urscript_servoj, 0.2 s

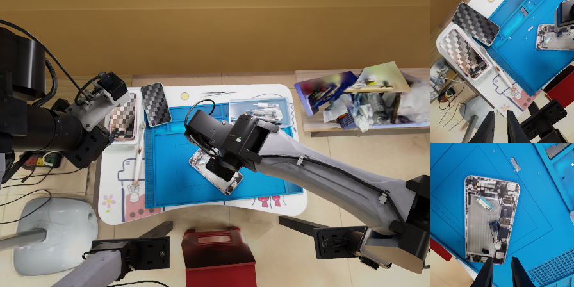R joints 57 121 104 -68 1 1, 236 48 77, 4 6 -100, 82 -57 0, 23. L joints 2 84 95 -91 10 43, 264 289 243, 16 -16 -97, -67 -74 1, 16. Camera 146 94 663, 23 -4 -97, -5 -100 3
servoj([0.9889, 2.1187, 1.8175, -1.1846, 0.0153, 0.0134]) # right
rq_move(192) # right
servoj([0.0275, 1.4613, 1.6503, -1.5841, 0.1800, 0.7455]) # left
rq_move(211) # left

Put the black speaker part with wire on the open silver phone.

servoj([0.8940, 1.8395, 1.6578, -1.2209, 0.0526, 0.1871]) # right
rq_move(194) # right
rq_move(212) # left
